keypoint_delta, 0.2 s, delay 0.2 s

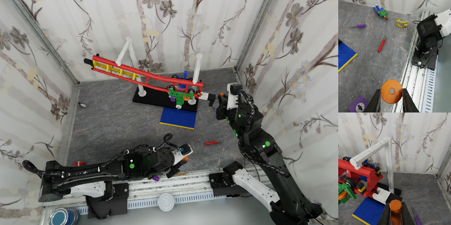R 200 582 410, -21 24 95, 98 1 21, 14. L 40 731 203, 70 64 31, 40 1 -92, 29. Camera 961, -2 86 51, 100 2 0

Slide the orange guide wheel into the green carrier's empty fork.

R500500500514500503486500497 L505452537466491590447491551
